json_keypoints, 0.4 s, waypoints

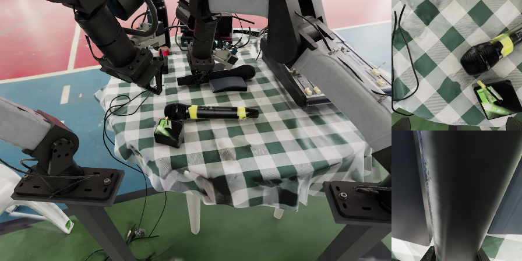R 406 81 25, 13 19 -97, -94 -28 -18, 34. L 200 181 129, 34 -18 -92, -49 -87 -1, 89. Camera -252 0 412, 72 11 -68, 10 -99 -5
{"right": {"points": [390.9, 58.9, 142.3, 431.8, 89.2, 30.2, 380.5, 73.8, 20.6]}, "left": {"points": [158.9, 202.3, 239.6, 173.0, 133.4, 128.1, 226.5, 228.4, 129.5]}}

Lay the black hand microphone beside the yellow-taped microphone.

{"right": {"points": [390.1, 60.5, 139.3, 418.3, 87.3, 24.9, 391.4, 79.1, 19.9]}, "left": {"points": [157.9, 203.3, 242.7, 173.7, 131.5, 133.0, 228.7, 227.1, 133.8]}}
